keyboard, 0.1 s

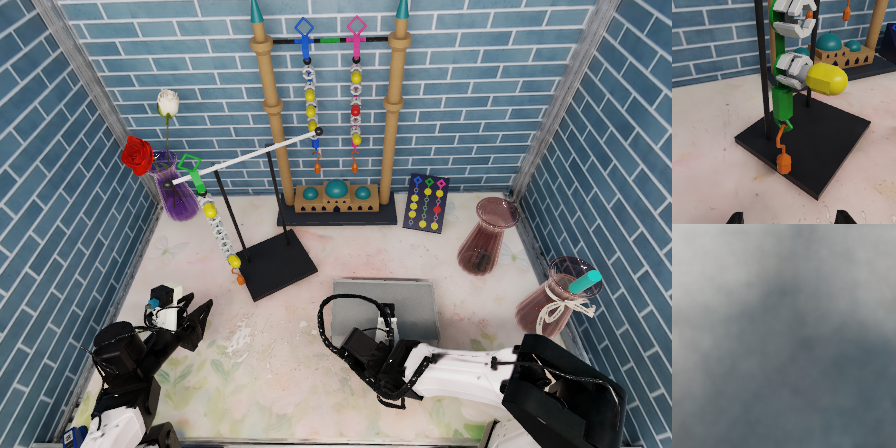R 87 813 309, 8 83 56, 100 -4 -8, 44. L -319 689 375, 36 21 91, 93 0 -37, 44. Camera 847, -2 76 65, 100 3 0

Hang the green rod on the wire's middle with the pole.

-
